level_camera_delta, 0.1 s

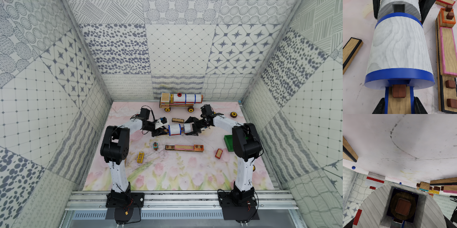R 109 809 524, -79 61 7, 11 25 -96, 76. L -41 813 506, 81 58 9, 12 -1 -99, 31. Camera 894, 0 78 63, 100 0 0

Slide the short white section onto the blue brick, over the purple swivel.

R487500499500499499459 L500499501500500500469
